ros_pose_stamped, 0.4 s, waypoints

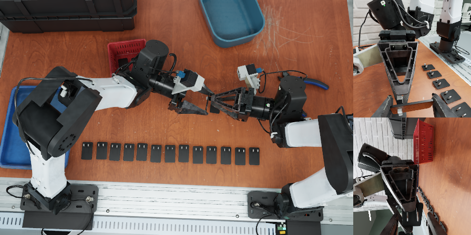R 263 -105 106, 17 98 -13, 0 -13 -99, 38. L 255 -78 108, -30 -94 -17, -95 30 1, 49. Camera 8 4 855, 26 -1 -96, 4 -100 2
right_pose: {position: {x: 0.2630, y: -0.1046, z: 0.1057}, orientation: {x: -0.748, y: 0.055, z: -0.066, w: 0.658}}
right_gripper: {position: 0.0382}
left_pose: {position: {x: 0.2550, y: -0.0776, z: 0.1083}, orientation: {x: 0.455, y: -0.617, z: 0.377, w: 0.520}}
left_gripper: {position: 0.0494}

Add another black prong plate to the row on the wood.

right_pose: {position: {x: 0.2641, y: -0.1047, z: 0.1051}, orientation: {x: -0.748, y: 0.057, z: -0.067, w: 0.658}}
right_gripper: {position: 0.0318}
left_gripper: {position: 0.0431}
